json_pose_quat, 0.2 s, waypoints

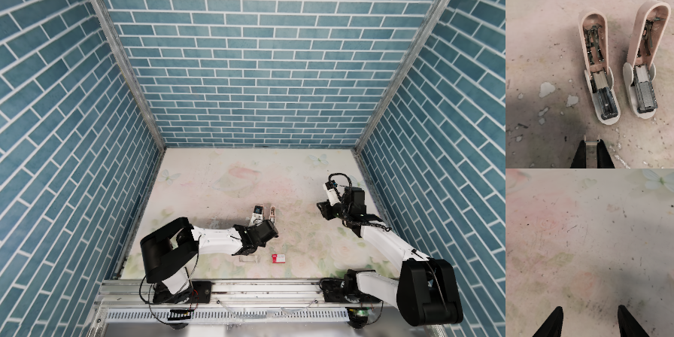R 317 -254 100, 68 25 -68, 34 -94 -1, 49. L 222 35 38, 59 -16 -79, -22 -97 3, 11. Camera -133 65 884, 63 -1 -77, -1 -100 1
{"right": {"position": [0.317, -0.254, 0.100], "rotation": [0.073, -0.904, -0.157, -0.392], "gripper": 0.049}, "left": {"position": [0.222, 0.035, 0.038], "rotation": [0.049, 0.940, -0.103, 0.321], "gripper": 0.011}}

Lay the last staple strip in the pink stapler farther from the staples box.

{"right": {"rotation": [0.073, -0.904, -0.156, -0.392], "gripper": 0.048}, "left": {"position": [0.211, 0.048, 0.039], "rotation": [0.038, 0.976, -0.086, 0.195], "gripper": 0.008}}
